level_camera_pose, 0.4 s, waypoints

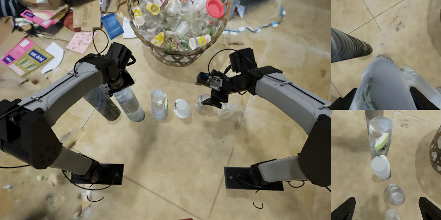R 132 609 327, -60 77 22, 19 -12 97, 92. L -229 606 363, -19 93 32, 84 -1 54, 74. Camera 920, -5 92 38, 100 5 0
R533652332440577522519488597092 L443651341481593532584499554074

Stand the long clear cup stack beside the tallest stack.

L442651341479592534583498556068
